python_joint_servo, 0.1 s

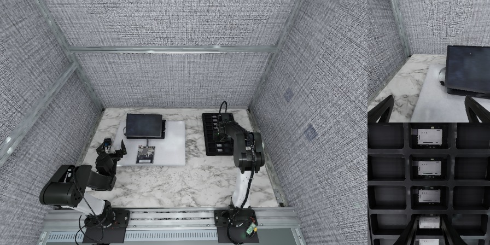R joints 1 117 78 -33 0 1, 446 -292 23, 31 0 -95, 0 -100 0, 33. L joints -1 89 9 74 -13 5, 354 335 137, 97 21 -11, 20 -98 -10, 93. Camera -122 -59 902, 63 0 -78, -1 -100 0
right.servo_j([0.026, 2.044, 1.370, -0.570, -0.003, 0.025])
right.gripper.move(0.033)
left.servo_j([-0.023, 1.553, 0.154, 1.290, -0.230, 0.079])
left.gripper.move(0.093)

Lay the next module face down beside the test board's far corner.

right.servo_j([0.026, 2.009, 1.466, -0.645, 0.002, 0.033])
right.gripper.move(0.032)
